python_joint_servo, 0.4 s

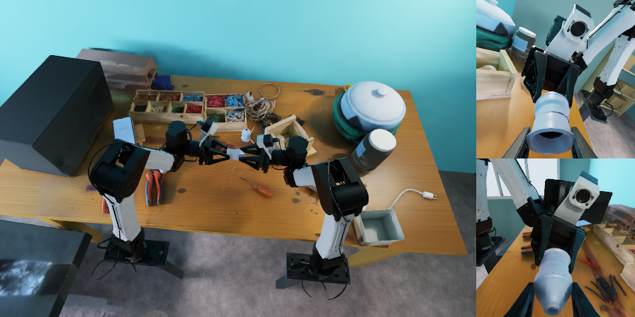R joints 20 111 45 65 -71 0, 324 -26 178, 0 100 0, 100 0 -2, 38. L joints -19 111 49 53 75 -18, 326 29 173, -7 -100 -4, -90 4 43, 40. Camera -133 -33 935, 50 3 -86, 8 -100 2
right.servo_j([0.342, 1.937, 0.791, 1.136, -1.235, 0.004])
right.gripper.move(0.038)
left.servo_j([-0.325, 1.932, 0.856, 0.928, 1.314, -0.311])
left.gripper.move(0.040)

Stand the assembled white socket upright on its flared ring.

right.servo_j([0.346, 1.934, 0.793, 1.130, -1.260, -0.005])
right.gripper.move(0.000)
left.servo_j([-0.310, 1.926, 0.846, 0.938, 1.322, -0.350])
left.gripper.move(0.033)
